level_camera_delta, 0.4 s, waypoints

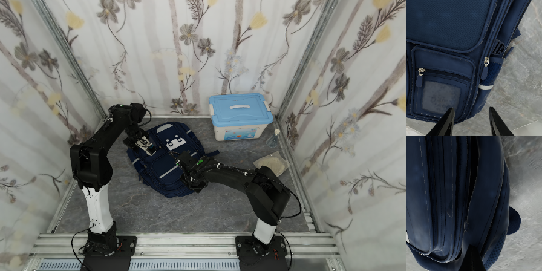R -55 805 367, -24 96 17, 75 29 -59, 0. L -300 740 523, 0 100 -1, -57 -1 -82, 44. Camera 880, 1 77 63, 100 -1 0

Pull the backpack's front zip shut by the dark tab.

R506516496498500497500 L500500500500500500499
